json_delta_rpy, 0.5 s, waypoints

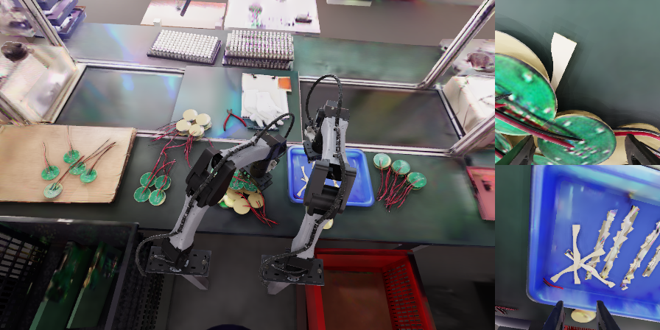R 363 -255 129, 0 1 -100, 26 -97 -1, 30. L 297 -39 31, -10 16 -98, -68 -73 -5, 80. Camera -160 -32 964, 50 2 -87, 7 -100 2

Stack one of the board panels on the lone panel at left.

{"right": {"position": {"x": -0.1, "y": -0.7, "z": -3.7}, "rotation": {"roll": -0.5, "pitch": 0.7, "yaw": -0.5}}, "left": {"position": {"x": 0.2, "y": 1.5, "z": -1.3}, "rotation": {"roll": 0.5, "pitch": -0.3, "yaw": 0.5}, "grip": 0.84}}
